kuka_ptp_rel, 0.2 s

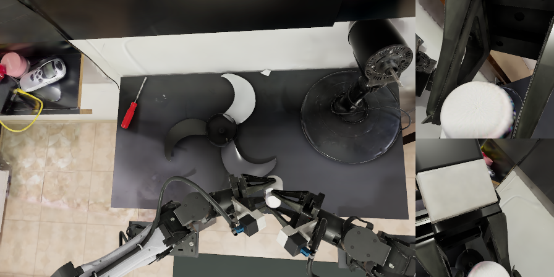R joints 65 45 26 12 0 -35, 137 -14 358, 41 90 -12, 77 -28 57, 33. L joints -54 60 24 28 21 38, 160 -9 324, 26 -96 -12, -81 -15 -57, 43. Camera 147 0 1081, 17 18 -97, 3 -98 -18

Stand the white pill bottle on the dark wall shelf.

R: PTP_REL {A1 5.39, A2 0.54, A3 -2.44, A4 6.12, A5 9.96, A6 2.11}
R: GRIP(30.6)
L: PTP_REL {A1 -3.21, A2 0.63, A3 -2.88, A4 6.59, A5 -6.92, A6 -2.36}
L: GRIP(0.0)
